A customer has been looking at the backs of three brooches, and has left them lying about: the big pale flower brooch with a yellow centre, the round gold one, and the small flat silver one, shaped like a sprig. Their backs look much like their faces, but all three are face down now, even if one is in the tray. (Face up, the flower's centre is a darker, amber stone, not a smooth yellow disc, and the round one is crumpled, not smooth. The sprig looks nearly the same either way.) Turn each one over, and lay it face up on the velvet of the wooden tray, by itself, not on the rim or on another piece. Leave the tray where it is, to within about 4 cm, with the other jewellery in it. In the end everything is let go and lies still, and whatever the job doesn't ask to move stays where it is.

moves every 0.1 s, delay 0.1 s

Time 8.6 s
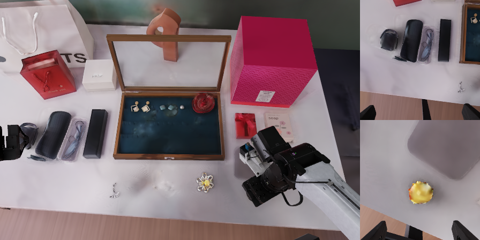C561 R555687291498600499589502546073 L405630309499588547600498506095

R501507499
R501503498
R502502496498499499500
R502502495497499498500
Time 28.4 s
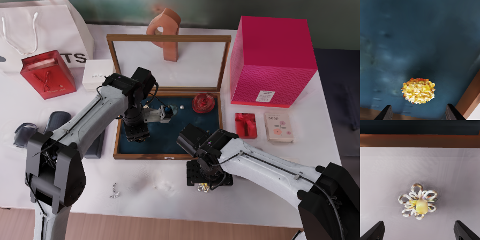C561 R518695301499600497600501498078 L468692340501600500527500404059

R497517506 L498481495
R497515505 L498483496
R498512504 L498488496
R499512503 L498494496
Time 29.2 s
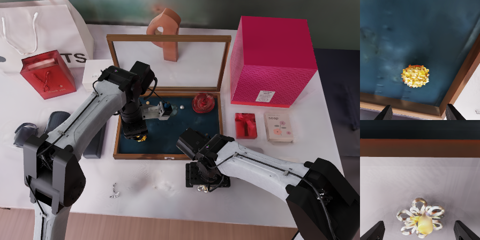C561 R517701301498600498600502498078 L468686339500600498527498404059

R499509503 L500497500
R499507503 L500497500
R500507502
R500506502
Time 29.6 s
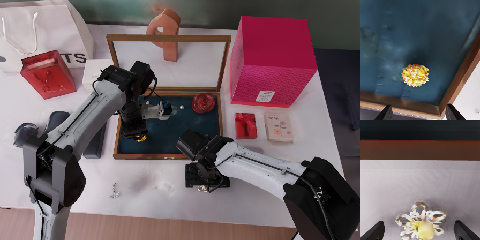C561 R517702301497600499600503498078 L468686339500600498527498404059

R501506502
R501505501
R500504501
R500504501
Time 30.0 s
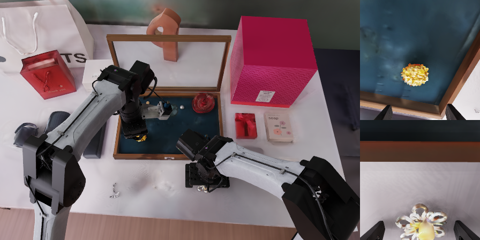C561 R517702302497600499600503498078 L468686339500600498527498404059

R501504501
R501504501
R500504501
R501504501500501500494
R500504501500501500494
R500504501499501500489
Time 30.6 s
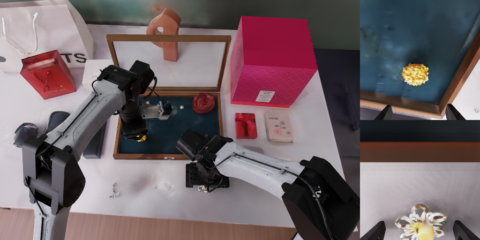C561 R517702302498600499600502497075 L468685339500600498527498404059

R500504500499501500489
R499504500499501500489
R499504499499500500489
R499504499499500500489
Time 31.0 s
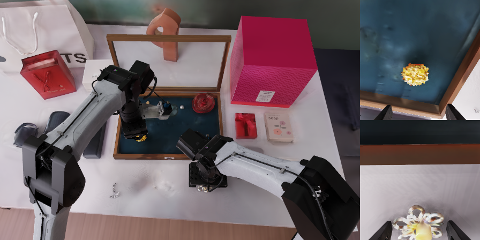C561 R518702302498600499600502496060 L468685339500600498527498404059

R499503499499500500489
R499504498499500500489
R499504498499500500489
R499504498499500500494
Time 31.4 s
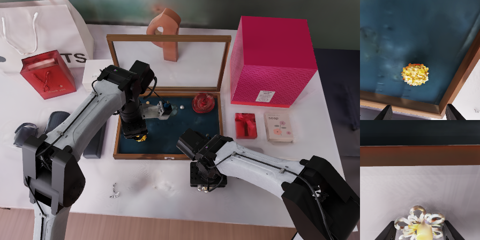C561 R518702302498600499600502496053 L468685339500600498527498404059

R499503499499500500494
R499504499499500500494
R499503498499500500504
R499504498
R499504498
R499503499
R499504498
R499504498
R499503498
R499489499499500503500 L502494498500500491506
R498474499499500506500 L503487497501501483506
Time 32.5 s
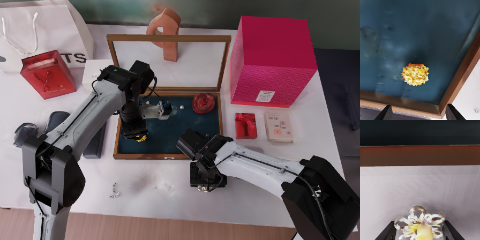C561 R518702302498600499600502496053 L468685339501600498527498404060

R495465500499500514500 L506482492502502476510
R492457502499499522500 L509478493504502472507
R487453504501498528500 L515481491505502469509
R485456502500496530500 L520484490505503468506
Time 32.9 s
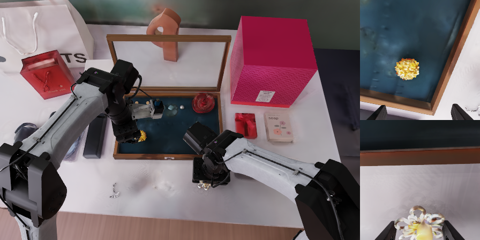C561 R518696304486599497599513492053 L467680334519598499527494404072

R482462500500495530500 L521486490505504468509
R479463502500494531500 L522485492505504467507
R476462504502494532500 L522483493506504467510
R474460506503494533500 L521481492506504466506
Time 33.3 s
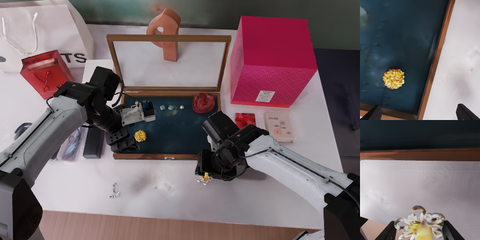C561 R516688305462592494592537489053 L469675329544590502525490404084

R473458506504494533500 L521480491506504466509
R472457507504495534500 L520478491506504466506
R472456508505495534500 L520477491507504466500
R472455508505495535500 L519476490507504466500
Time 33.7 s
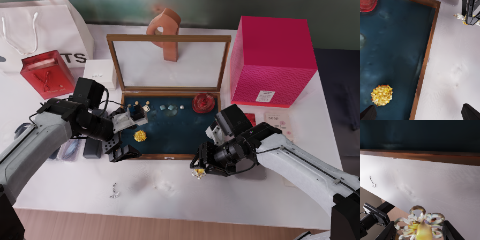C561 R511682307439579493579560488053 L472671324567574504521487403093

R471454509505495535500 L518475490507504465500
R471452510505496536500 L517473490506503465500
R471452510505497536500 L517472491506503465500
R473452510505497535500 L517471491506503465500
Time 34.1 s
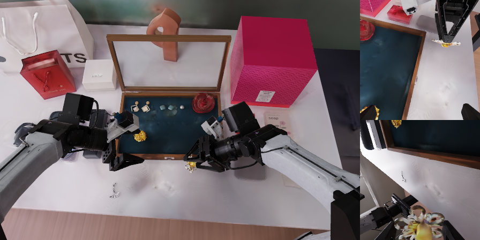C561 R505675310419559492559579487053 L475667318585552507517485402094

R473452510505497535500 L518470493507503467500
R473451512506497535500 L517470495507504469500
R474453511506496534500 L517471498508504472500
R476454510506496533500 L517472499508504474500
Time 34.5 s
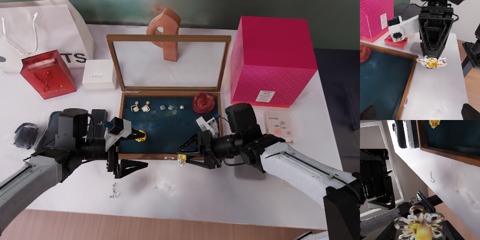C561 R499669313406534493534592484053 L478663315596526509514483403094

R476455508508496531500 L518475498508504477500
R477455504509496530500 L519480498507505479500
R482458500510496523500 L522484498506504485500
R489460497511496516500 L523485498506503489500
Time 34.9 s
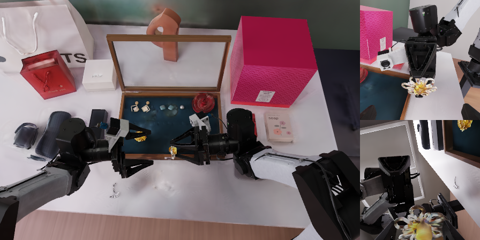C561 R493666317401511494512597479053 L483659315599507509510483402094

R495462496512497511500 L522487498506502493500
R497470495511497508500 L518493502504500496500
R497476495509497506500 L513499505503499498500
R498479495509497505500 L511500507502498499500
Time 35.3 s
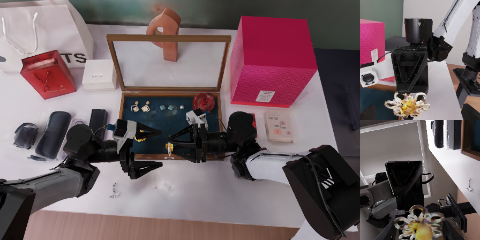C561 R492661317400503494504598482053 L489655313600500505505486401094

R498483495507498504500 L511501507
R499486497506499503500 L512503507
R499489499504499502500 L512504506
R500492500 L512505506
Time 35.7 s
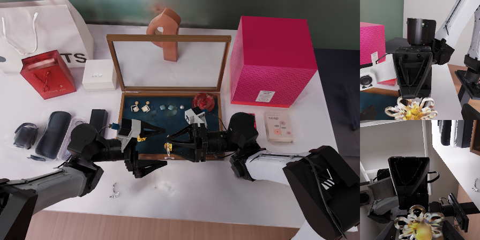C561 R491658315400500492501599487053 L492654313600499505505488401094

R500497501 L509505506
R500498502 L506505506
R500499502 L503506506
R500499502 L503507505
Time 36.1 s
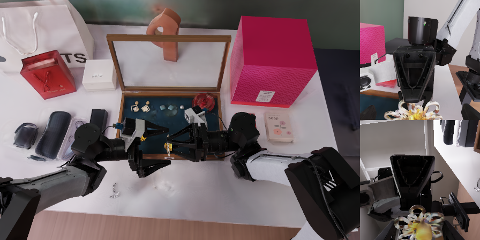C561 R491657315400499491500599489053 L494654313600499506506488401094

L503507505
L503507505500499500494
L502504504500500499494
L502499502502500499489
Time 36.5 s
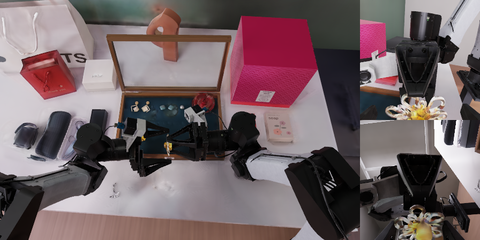C561 R491656315400499491500599489053 L494656314600500506506486401090

L501496501502500499489
L500497500502500499489
L500498499501500499489
L500499499501500499489
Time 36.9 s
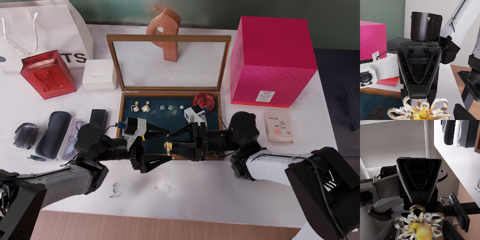C561 R491656315400499491500599489053 L495656315600499507506488401074

L500501499500500500489
L500502500499500500489
L500503499498500501489
L500503499498500501489
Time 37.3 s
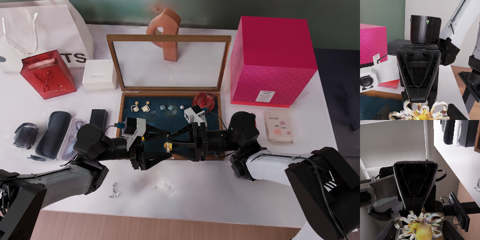C561 R491657315400499491500599488053 L495655315600498507507489401062

L500503499499500501494
L500503499499500501494
L500503499499500501494
L500503499498500501504
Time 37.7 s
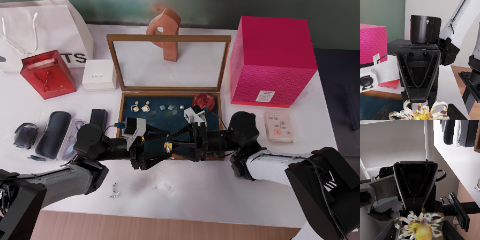C561 R491657315400499491500599488053 L495655315600498507507489401062

L500503499
L500503499
L500502499
L500502499
L499502499
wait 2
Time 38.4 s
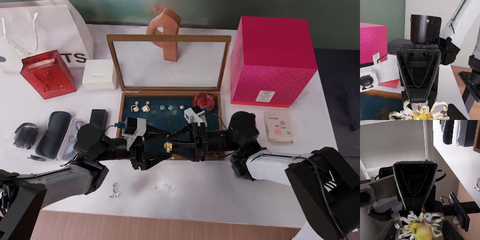C561 R491657315400499491501599488053 L495655315600499507507488401062

hold
hold
hold
R500499500501501500518
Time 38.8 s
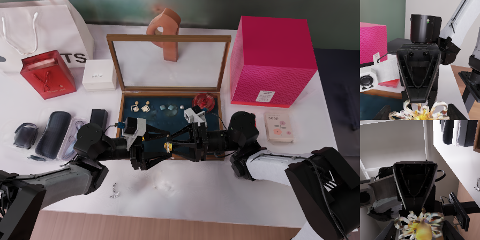C561 R491657315400499491501599488053 L495655315600499507507488401062

R500499500501501500518
R500499500501500500512
L500494502503500498500
L500494502503500498500
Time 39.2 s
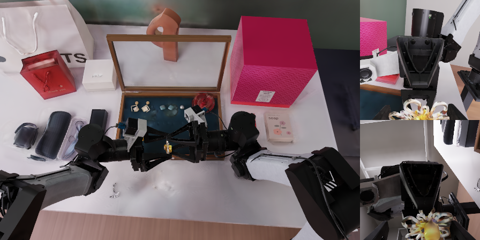C561 R491657315400499491500599489070 L495657315600501507507485401062

L500494502503500498500
R512500501 L494497503503500504500
R524501502 L487500505502500509500
R535501501 L487506508500500516500
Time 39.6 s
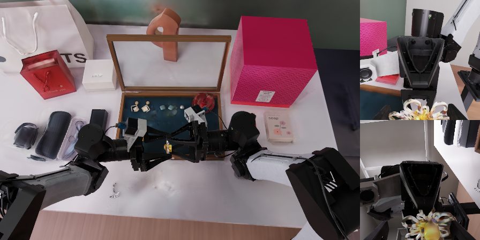C561 R492656315400499491500599490070 L495657315600501507507486401062

R543502499 L487513512498499521500
R538506494498498499500 L491520514496499525500
R532510491497496499500 L492525513495499528500
R518511489496495499500 L492528513495498530500
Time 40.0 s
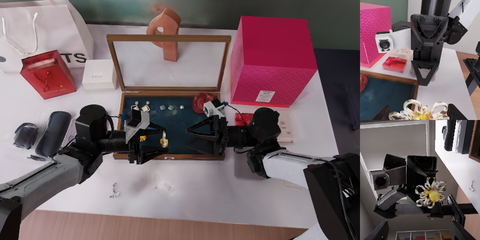C561 R505654319400498495499600493070 L493658320598519509511487401062

R509510490496495499500 L491530513495498531500
R502509490495496499500 L492535512493499531500
R501509492495497499500 L492538512492498532500
R501509493495498499500 L493537510492499532500
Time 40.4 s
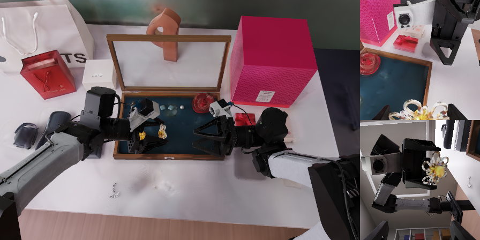C561 R508654318400498494499600493070 L491663327589545511518488402062

R501509493495498499500 L493532509493499532500
R501508495495498499500 L492530510494499532500
R500505497496499499500 L491530510494499532500
R500504499497500499500 L490531508494499532500
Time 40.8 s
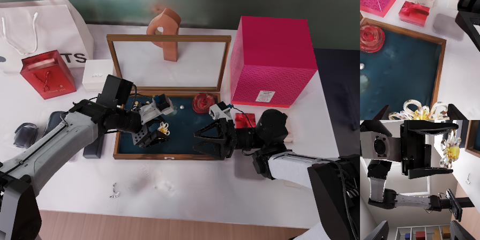C561 R508655317400499492499600492070 L492671333572569510524489403062

R500504500497500499500 L489531507494499532500
R500503500 L488531505493498532500
R500502500 L488531504493498531500
L487531502493498531500
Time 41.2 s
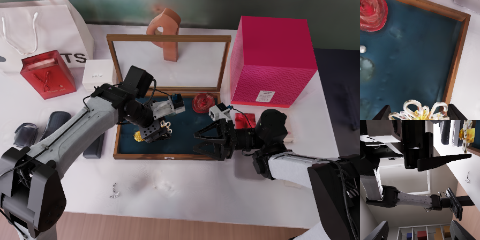C561 R508656316400499492500599489070 L492679338549587508528493404062

L486532500493498532500
L485532498493497531500
L485530495493497529500
L484523493494497522500
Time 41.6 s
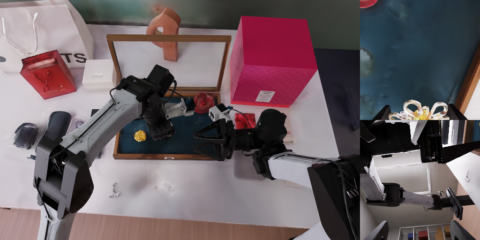C561 R508656316400499492500599488070 L492688341524597505530497405062

L485519492495497515500
L487516493496498509500
L491515495497498506500
L493517495497499504500
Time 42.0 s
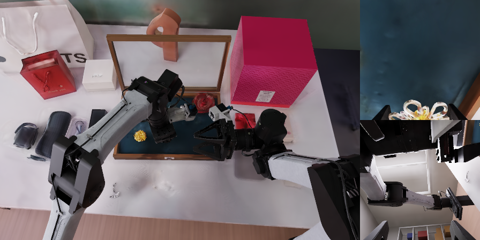C561 R508656316400499492500599489070 L490693340512599503532499405062

L495517496497499503500
L496516497498499503500
L497515498498499502500
L497516497498499502500
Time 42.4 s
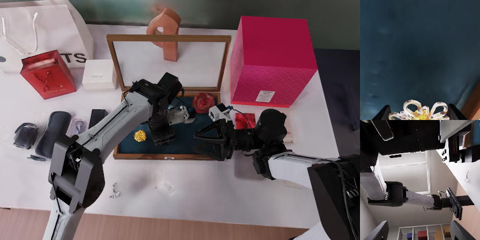C561 R508656316400499492500599489070 L489696339511599503532499405062

L497515497498499502500
L497512497498499502500
L497509498498500502500
L497507497498500502516
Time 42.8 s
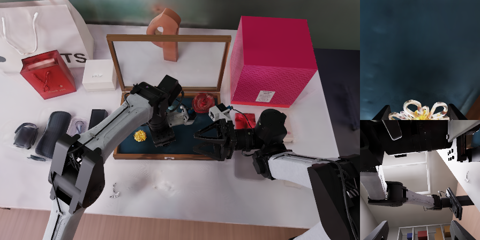C561 R508656316400499492500599489070 L489698339511599503532499405062

L497507497497500502516
L497507497497500502511
L497507496497500502500
L497506497498500502500
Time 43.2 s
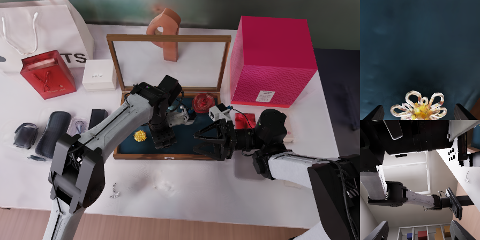C561 R508656316400499492500599489070 L489699339510599502532499405077

L498503498
L498501499
L498501499
hold
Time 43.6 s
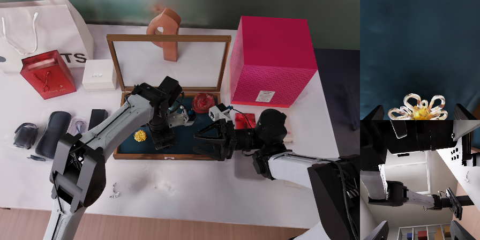C561 R508656316400499492500599489070 L489700339510600502532498405077

hold
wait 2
L500488500
L500476500
L496459496500502501500
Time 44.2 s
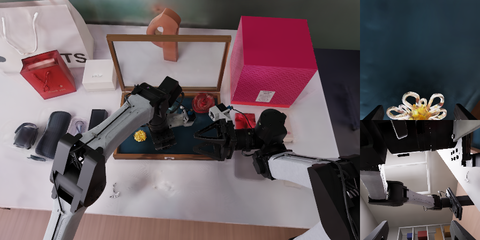C561 R508656316400499492500599489070 L488699339509600501532498405077

L492448490500505501500
L477456472499508503500
L465462458499510503500
L456468448501511502500
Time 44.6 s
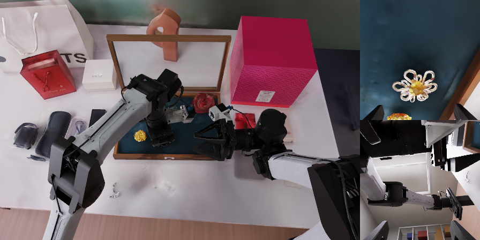C561 R508656316400499492500599489070 L485691335506600498529496404077

L458471452504512499500
L460479459507512498496
L461486463507512498500
L462490463507512498495
